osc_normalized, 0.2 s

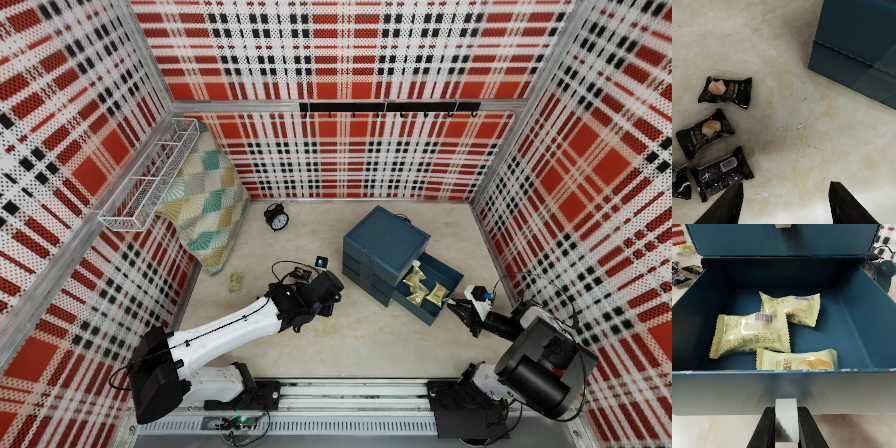R 218 -301 112, 61 70 -37, 75 -66 -1, 13. L 233 98 149, 59 -12 -80, -24 -97 -3, 57. Camera -120 49 895, 64 0 -77, 0 -100 0

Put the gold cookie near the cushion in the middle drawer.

[0.000, 0.000, 0.000, 0.000, 0.000, 0.000, 1.00, 0.049, 0.174, -0.032, 0.008, 0.021, 0.035, -0.29]
